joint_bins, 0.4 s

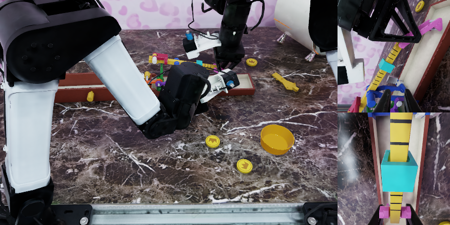R joints 26 129 112 -70 -5 -63, 394 -91 70, -2 9 -100, 100 -1 -2, 26. L joints -58 111 41 49 -40 48, 330 -12 86, 92 -26 -29, -37 -39 -84, 20. Camera -219 45 540, 70 1 -72, 0 -100 -2

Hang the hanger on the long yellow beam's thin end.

123 122 116 140 114 124 55 128 128 128 128 128 128 53
